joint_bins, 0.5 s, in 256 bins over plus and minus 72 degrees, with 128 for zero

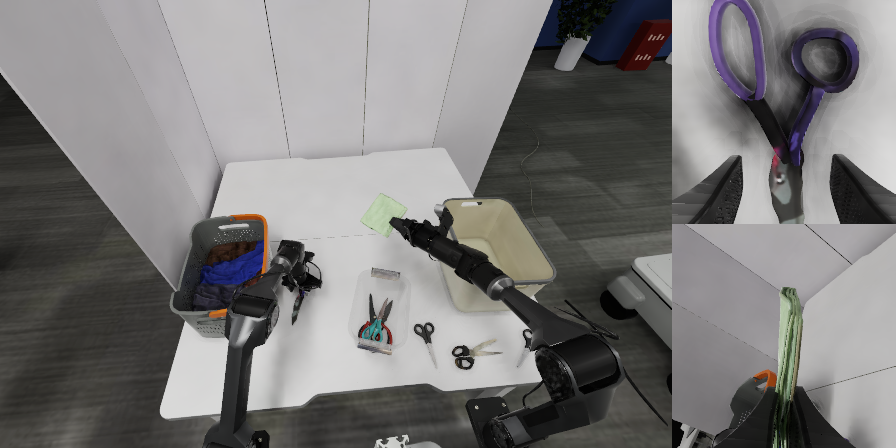R joints 13 90 -64 -66 -27 117, 453 -116 346, 79 60 -15, 23 -50 -84, 6. L joints -17 136 -108 -1 66 4, 454 180 38, 1 1 -100, -35 -94 -1, 51. Camera -94 70 936, 69 -3 -73, -7 -100 -3

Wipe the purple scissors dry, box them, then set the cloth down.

128 128 128 128 128 128 0 128 128 128 128 128 128 131
